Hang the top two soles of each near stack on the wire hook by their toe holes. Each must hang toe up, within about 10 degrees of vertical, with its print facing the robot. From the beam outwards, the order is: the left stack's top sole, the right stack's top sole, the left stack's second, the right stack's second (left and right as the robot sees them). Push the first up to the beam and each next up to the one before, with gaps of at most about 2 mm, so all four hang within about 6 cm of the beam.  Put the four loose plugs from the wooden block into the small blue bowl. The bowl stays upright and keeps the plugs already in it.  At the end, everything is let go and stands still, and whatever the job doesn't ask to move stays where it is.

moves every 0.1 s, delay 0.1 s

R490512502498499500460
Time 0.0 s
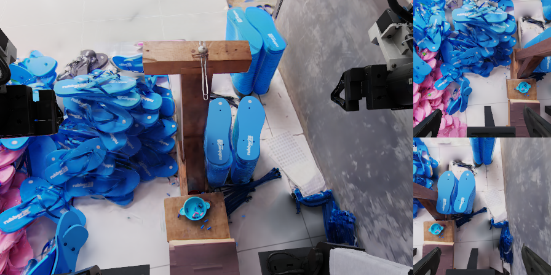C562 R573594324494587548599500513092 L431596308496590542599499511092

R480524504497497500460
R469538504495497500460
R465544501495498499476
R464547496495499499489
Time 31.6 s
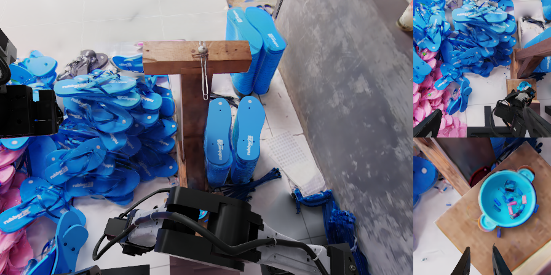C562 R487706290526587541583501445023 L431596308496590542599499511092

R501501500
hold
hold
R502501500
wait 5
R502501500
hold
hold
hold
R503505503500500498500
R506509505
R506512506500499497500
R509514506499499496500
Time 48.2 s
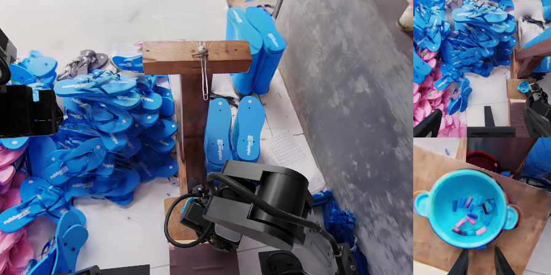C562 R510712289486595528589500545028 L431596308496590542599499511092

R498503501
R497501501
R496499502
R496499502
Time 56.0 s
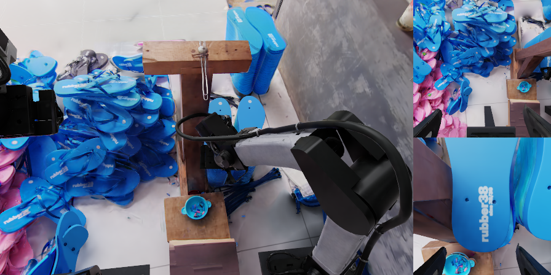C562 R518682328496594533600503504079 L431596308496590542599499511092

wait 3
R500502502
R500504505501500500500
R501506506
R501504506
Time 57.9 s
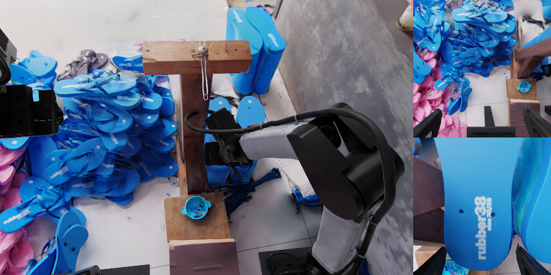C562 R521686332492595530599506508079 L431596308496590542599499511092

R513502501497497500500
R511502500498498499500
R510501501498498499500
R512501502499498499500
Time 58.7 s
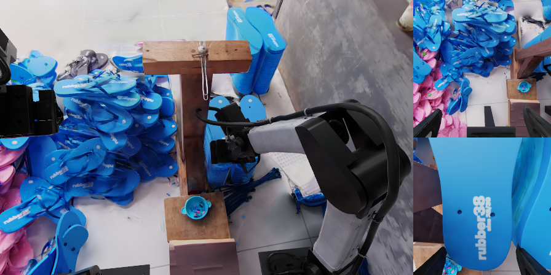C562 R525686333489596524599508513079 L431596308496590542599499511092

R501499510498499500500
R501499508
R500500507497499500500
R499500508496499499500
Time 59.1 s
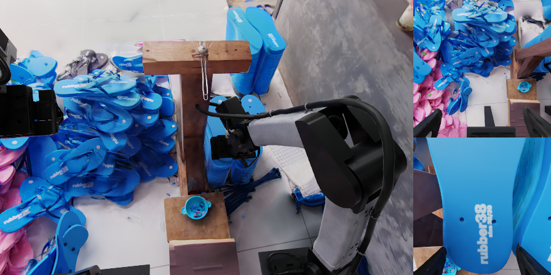C562 R524685335489597521599508514079 L431596308496590542599499511092

R498501509495499500500
R499501507496499500500
R499501506495499500500
R499501506494499499500
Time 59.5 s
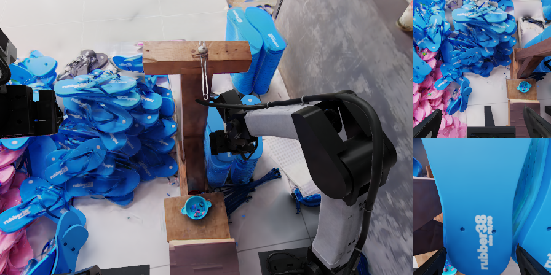C562 R524685338491598516599507514079 L431596308496590542599499511092

R499501508494500500500
R499502509494500500500
R500502509493500499500
R499502508494499499500
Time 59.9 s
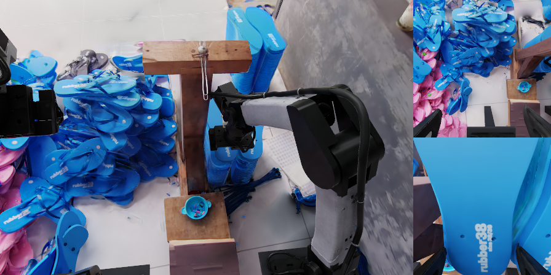C562 R524685340493600507599506514079 L431596308496590542599499511092

R500503507493499499500
R501504506492499499500
R501504504494500500500
R500503503
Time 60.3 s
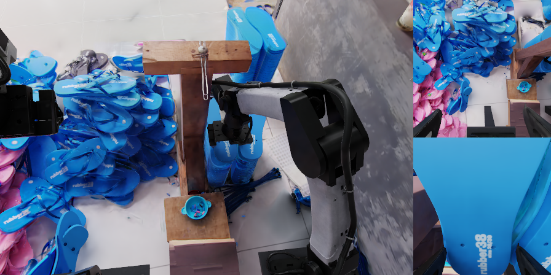C562 R523686342495600499599505514079 L431596308496590542599499511092

R501502501
hold
R501502499
R501502499
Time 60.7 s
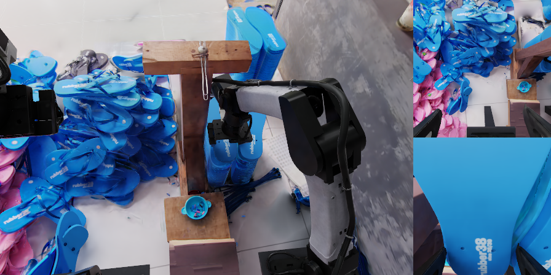C562 R523686343495600499599505514079 L431596308496590542599499511092

R501502499
hold
hold
hold
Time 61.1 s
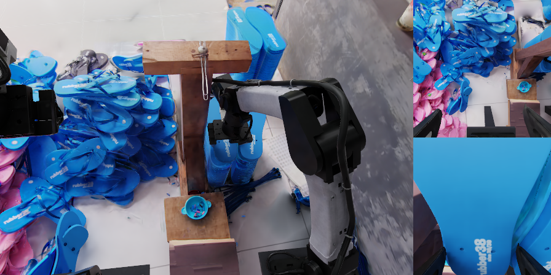C562 R524686342494600498599506514079 L431596308496590542599499511092

hold
R501502500
R500503500
R501503499500500499460
R501502499500500499460
R502502500500500499460
R502501500500500499460
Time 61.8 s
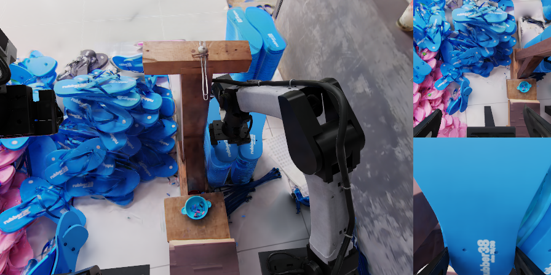C562 R523687342493600498599507514070 L431596308496590542599499511092

R502502500500500499460
R501501500
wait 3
R501493500507500502490
R501485500513501504490
R501476496519501506490
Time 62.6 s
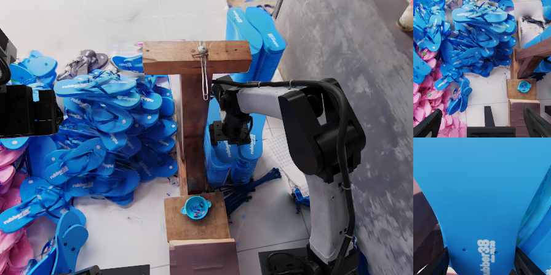C562 R523686342491600502599508514070 L431596308496590542599499511092

R502470494522502507490
R504467492523502505490
R506466491523504503490
R505464490524504502490
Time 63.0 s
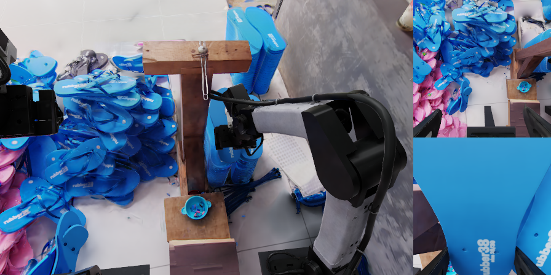C562 R525680340485595526598511516070 L431596308496590542599499511092

R505463488524505501490
R505463484525506499490
R504465481525507499490
R504469476526507499490
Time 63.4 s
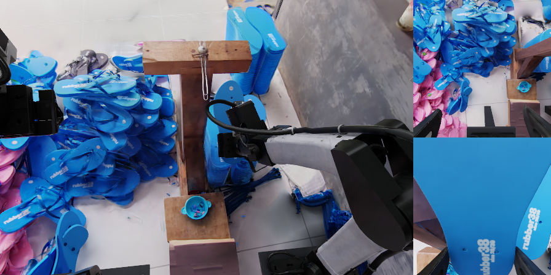C562 R526672335485585550598507517070 L431596308496590542599499511092

R504472474526508499490
R504474470526508500490
R504474469526508501490
R505472469527507502490
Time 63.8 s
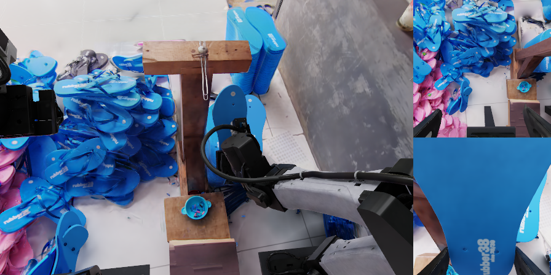C562 R524665323486567573598501518070 L431596308496590542599499511092

R505471470527506503490
R505468472527506504490
R504466474527505505490
R499459477527505505490
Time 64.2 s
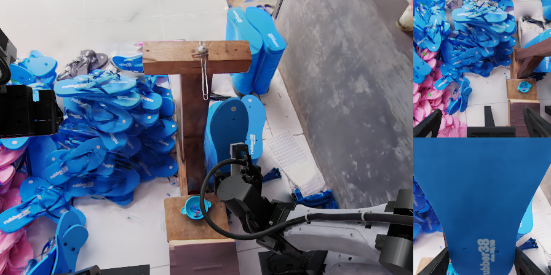C562 R522658314482547586598500520070 L431596308496590542599499511092

R496456478527505504490
R488448483526506502490
R483446487524507498490
R476445499520509495490
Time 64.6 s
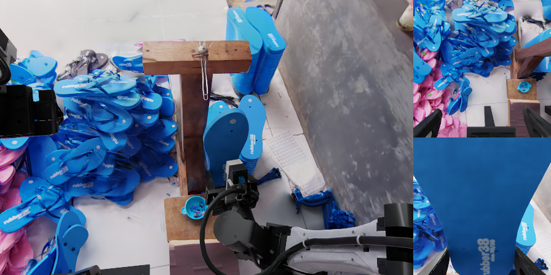C562 R515645307480522595598500521070 L431596308496590542599499511092

R470444509517509493490
R481460511511508493490
R491477509506505493490
R498487507503503495490
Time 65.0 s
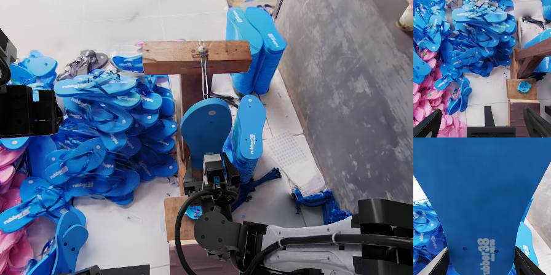C562 R506632310487509599599491514070 L431596308496590542599499511092

R498488507502502498490
R497487507
R495487507502501502490
R495489506502501502490
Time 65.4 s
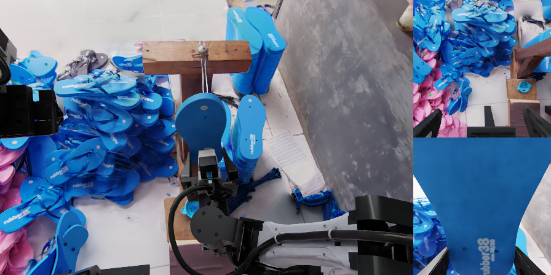C562 R506630312489508599599488512070 L431596308496590542599499511092

R496491504
R497491502501499503490
R497491501501499504490
R497491500501499504490
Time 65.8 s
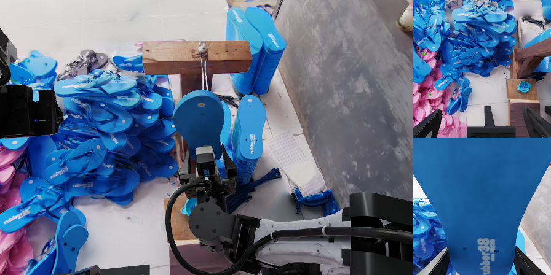C562 R505630313490508599598486511070 L431596308496590542599499511092

R497491500501499504490
R497491500501499505490
R497492500501499504490
R498493500500499503490
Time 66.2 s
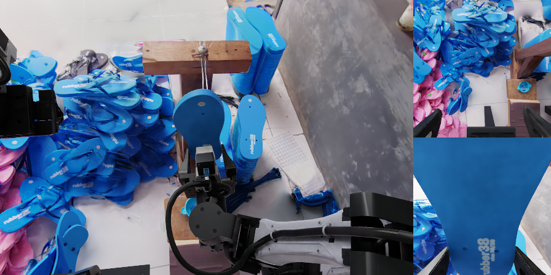C562 R505630313490507599599488511070 L431596308496590542599499511092

R498495500
R499495500
R500498500
R500499500
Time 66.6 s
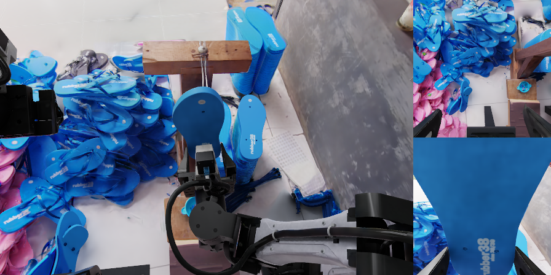C562 R504628313489507599599489512070 L431596308496590542599499511092

hold
hold
hold
hold
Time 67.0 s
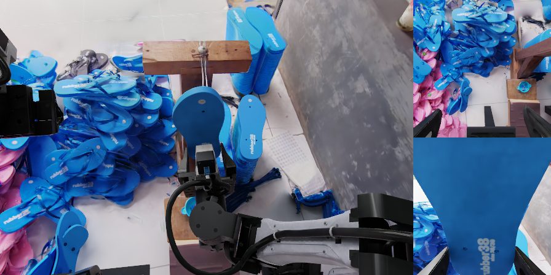C562 R504628313489507599599489512070 L431596308496590542599499511092

R502499502
R504499504
R504499504
R503501502
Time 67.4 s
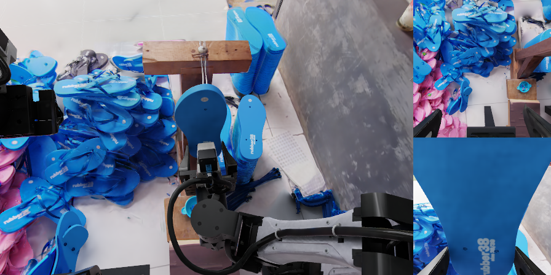C562 R505627314490507599599491511070 L431596308496590542599499511092

R502502500
R501503499
R502503499
R502503499
